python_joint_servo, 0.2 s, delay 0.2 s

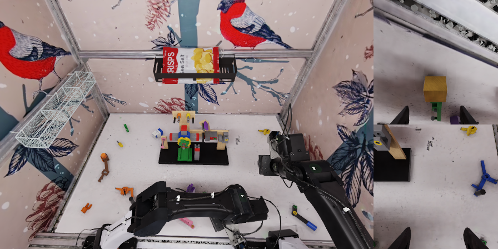R joints 8 54 60 -58 6 6, 249 -287 214, 60 0 -80, -1 -100 0, 59. L joints -81 131 112 -74 -14 73, 106 -114 49, 22 10 -97, -43 90 0, 56. Camera -120 -6 802, 70 4 -72, 3 -100 -2
right.servo_j([0.141, 0.945, 1.039, -1.021, 0.097, 0.105])
right.gripper.move(0.059)
left.servo_j([-1.417, 2.294, 1.959, -1.298, -0.243, 1.270])
left.gripper.move(0.056)

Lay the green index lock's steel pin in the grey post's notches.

right.gripper.move(0.060)
left.servo_j([-1.412, 2.306, 1.891, -1.215, -0.261, 1.275])
left.gripper.move(0.055)
